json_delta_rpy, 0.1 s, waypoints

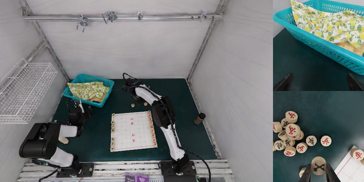R 445 -99 68, 29 -24 -93, -78 -62 -8, 25. L 376 330 79, 88 21 -42, 24 -97 1, 93. Camera -127 -52 872, 64 -1 -77, -2 -100 0

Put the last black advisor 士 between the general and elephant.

{"right": {"position": {"x": -40.6, "y": 42.6, "z": 22.8}, "rotation": {"roll": 0.6, "pitch": -1.5, "yaw": 7.6}, "grip": 0.22}, "left": {"position": {"x": 0.1, "y": 0.0, "z": 0.2}, "rotation": {"roll": 0.1, "pitch": 0.0, "yaw": 0.0}}}
